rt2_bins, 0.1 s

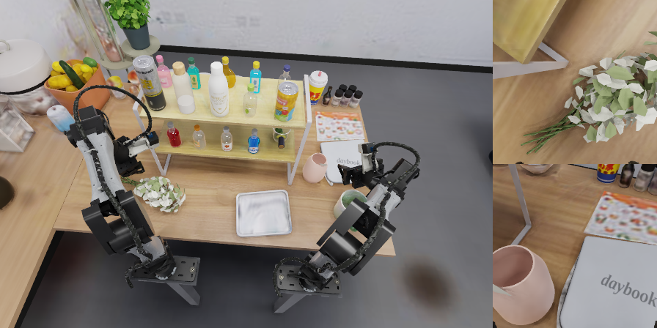R 350 -365 178, 84 29 -45, 35 -94 4, 92. L 265 339 217, 34 -14 -93, -80 -57 -20, 61. Camera -193 -22 932, 56 2 -83, 7 -100 3

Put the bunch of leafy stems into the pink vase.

0 127 119 129 133 123 135 0 130 133 123 132 136 117 91
